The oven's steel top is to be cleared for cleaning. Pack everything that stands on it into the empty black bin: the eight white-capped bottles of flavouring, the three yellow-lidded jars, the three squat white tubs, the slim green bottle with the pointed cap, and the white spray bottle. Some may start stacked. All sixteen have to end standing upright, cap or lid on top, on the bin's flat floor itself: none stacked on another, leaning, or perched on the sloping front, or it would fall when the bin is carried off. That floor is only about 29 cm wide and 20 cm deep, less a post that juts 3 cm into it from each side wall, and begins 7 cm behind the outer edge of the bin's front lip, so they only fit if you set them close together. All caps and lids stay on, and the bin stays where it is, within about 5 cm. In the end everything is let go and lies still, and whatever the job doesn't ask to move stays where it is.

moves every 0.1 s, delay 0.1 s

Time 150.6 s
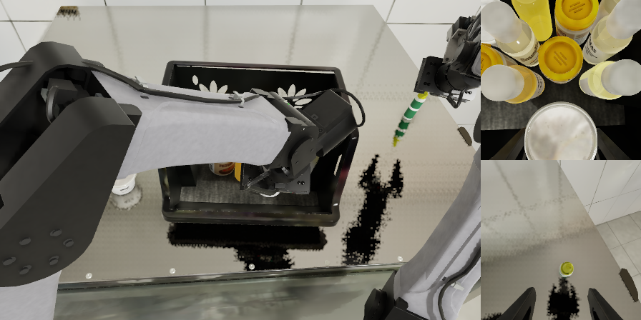C551 R613611402520569569596500472052 L523625344502587549600502493064

R507495507504502500500
R505496505503502500500
R503497502
hold
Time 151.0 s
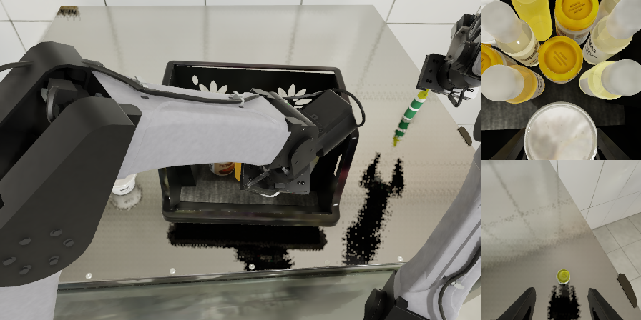C551 R615609404522567571595501470052 L523625344502587549600502493064

hold
hold
hold
R500509503 L502507503
R501516506 L504514506
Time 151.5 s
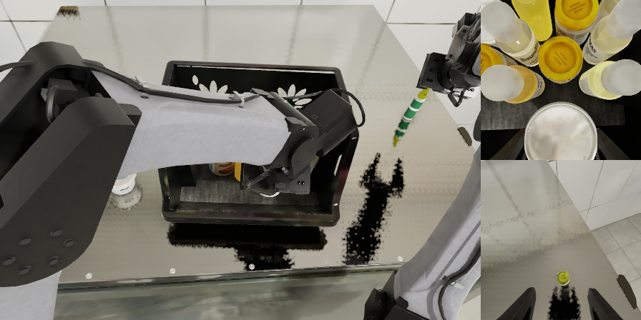C551 R615609404522566572595501469052 L523625344502587549600502493064

R502524509 L505518507
R502526509 L504516507
R501522509 L504511507
R500513507 L503506506
